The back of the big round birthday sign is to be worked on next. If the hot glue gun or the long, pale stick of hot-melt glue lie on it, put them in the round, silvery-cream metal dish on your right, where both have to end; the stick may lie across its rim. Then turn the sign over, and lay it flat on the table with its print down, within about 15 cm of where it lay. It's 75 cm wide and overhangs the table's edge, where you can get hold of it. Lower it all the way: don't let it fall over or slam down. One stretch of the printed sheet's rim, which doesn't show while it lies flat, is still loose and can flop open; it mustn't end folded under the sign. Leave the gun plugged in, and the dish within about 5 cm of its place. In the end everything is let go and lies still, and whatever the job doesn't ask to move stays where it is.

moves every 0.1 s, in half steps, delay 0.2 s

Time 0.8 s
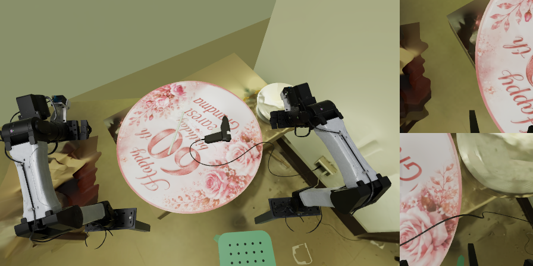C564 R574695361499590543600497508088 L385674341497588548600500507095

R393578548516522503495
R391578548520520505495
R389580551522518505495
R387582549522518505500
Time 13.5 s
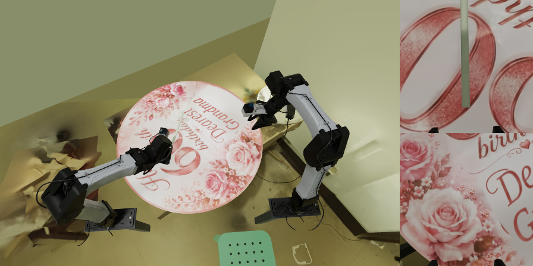C564 R552701361448583482478508597045 L458730344515583554596499474043

R493486514510498507500
R495488510508500506500
R498490506506500504500
R500494502
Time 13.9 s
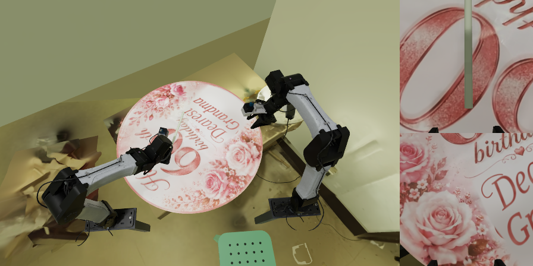C564 R551700362445582484476503597045 L457731345514583554597500475043

hold
hold
hold
hold
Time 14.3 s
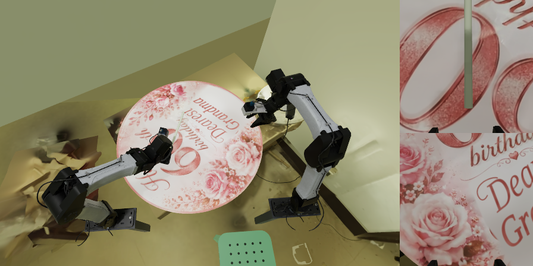C564 R551698362444582486476501597045 L457731344514583554597500475043

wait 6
L509522521
L517544543
L521558557
L522552563506502496500
L523538559508502492500
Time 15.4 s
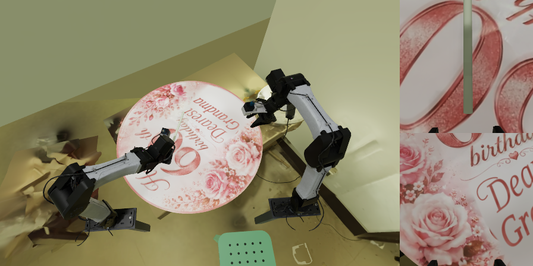C564 R551698362444582486476501597045 L458739347511585552597503475043

L527530552509504489500
L525526543507504490500
L520524537508504492500
L516518529506504492500
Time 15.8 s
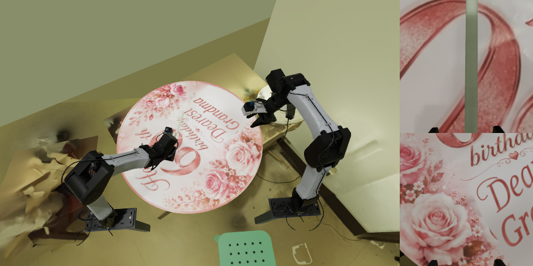C564 R551698362444582486476501597045 L460747353511585552597502476043

L514512525506504494500
L507512516502504496482
L502512508500504498482
L498512502498502498490
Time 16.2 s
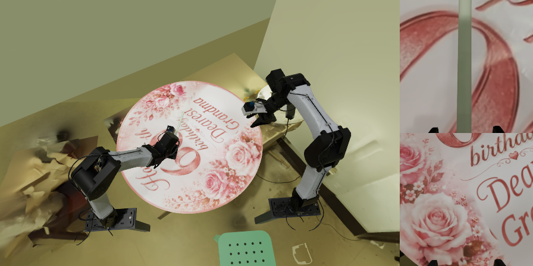C564 R551698362444582486476501597045 L462749357514582555597500475034

L500512498
L498512498
L498512498
L498512496496504500475
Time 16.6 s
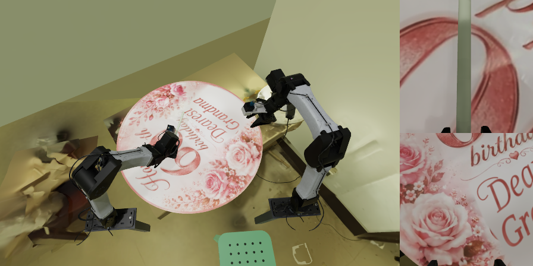C564 R551699362444582486476501597045 L462749358514582556597500475025

L496512496496502502475
L498512492496502502491
L498512492496502502492
L496512492496502502492
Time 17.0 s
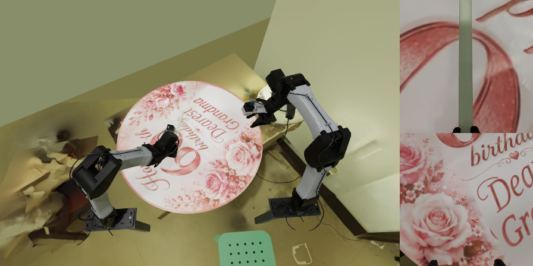C564 R551699362444582486476501597045 L462748359515581556597500475009

L495512490
L495512490
L495512490
L495512490
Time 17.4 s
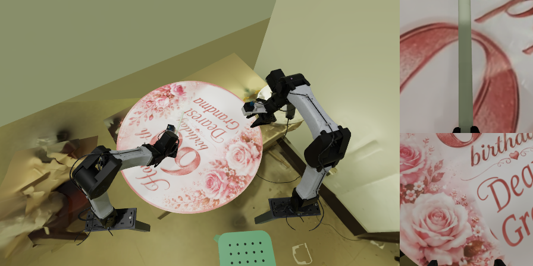C564 R551699362444582486476501597045 L462749359515581557597500475009

L495512490
L495512490
L495512490
L495512490
L495512490
L495512490
L495512490
L495512490
L495512490
L499490488
L503468484
L511426479496504502492
L517382477498506500492
L525364477502516498492
L533356488508526494492
L530386494510542493492
